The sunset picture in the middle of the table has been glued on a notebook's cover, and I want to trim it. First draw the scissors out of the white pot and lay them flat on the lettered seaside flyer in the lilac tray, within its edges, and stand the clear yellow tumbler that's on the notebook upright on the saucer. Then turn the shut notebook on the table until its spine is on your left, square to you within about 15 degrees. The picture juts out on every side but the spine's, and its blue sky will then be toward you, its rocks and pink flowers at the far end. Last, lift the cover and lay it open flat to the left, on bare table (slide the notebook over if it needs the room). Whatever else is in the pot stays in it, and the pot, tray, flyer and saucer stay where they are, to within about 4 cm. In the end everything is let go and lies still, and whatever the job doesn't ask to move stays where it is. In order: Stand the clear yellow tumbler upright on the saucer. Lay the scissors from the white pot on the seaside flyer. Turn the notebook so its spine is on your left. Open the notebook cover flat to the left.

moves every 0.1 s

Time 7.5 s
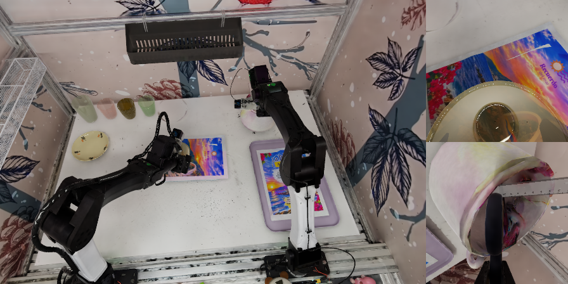C556 R552686419530580552500445584011 L465708377526571565593499463080

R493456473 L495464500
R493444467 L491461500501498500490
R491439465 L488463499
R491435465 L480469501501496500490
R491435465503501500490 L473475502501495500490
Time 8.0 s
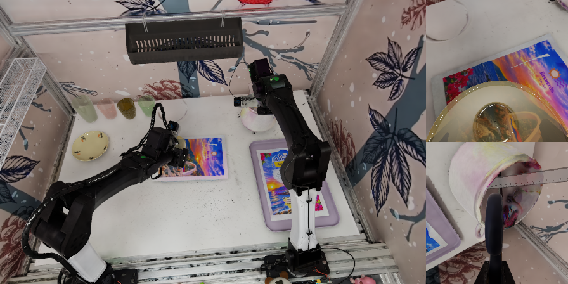C556 R550674412528582550499448585011 L461700379524571566594499466080

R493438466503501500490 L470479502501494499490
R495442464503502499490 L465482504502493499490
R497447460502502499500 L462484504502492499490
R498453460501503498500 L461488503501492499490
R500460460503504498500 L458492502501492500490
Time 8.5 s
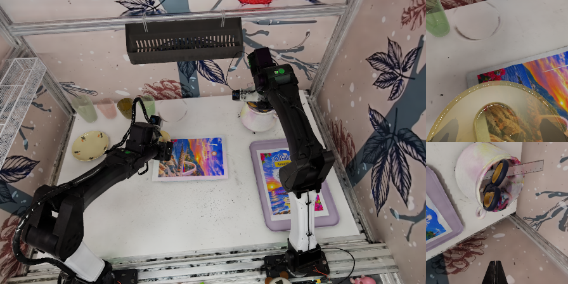C556 R547658404528580553500445584000 L446697383516571569597499477080

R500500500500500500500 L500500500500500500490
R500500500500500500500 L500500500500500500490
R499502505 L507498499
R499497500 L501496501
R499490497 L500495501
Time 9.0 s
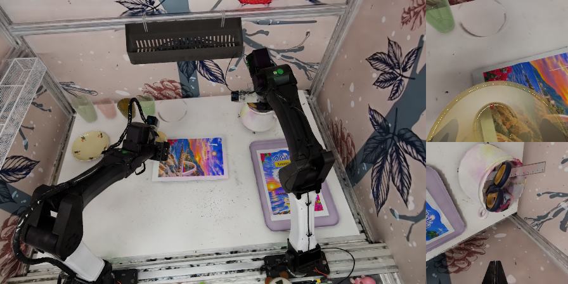C556 R547659404528581552500446584000 L444698383516572568598499478080

R499490497 L500495501
R499489497 L500495501
R499491498502500501514 L494495503501498500490
R500493499502500503506 L487495504501497500490
R500500500500501506500 L474495507501494500490
R500503502500501509500 L463495508501492500490
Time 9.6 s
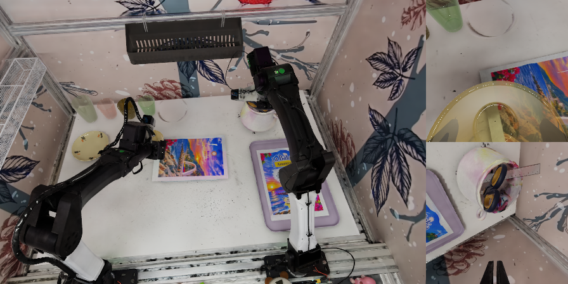C556 R546658404525581553501445584003 L439698384513572569598499482080

R501503502501502509500 L466495507501493499490
R500505504501502511507 L466494506501493499490
R498508505501502513507 L466494506501494499490
R497506505502502514500 L466494506502494500490
R497506505502502515505 L463494507502493500490
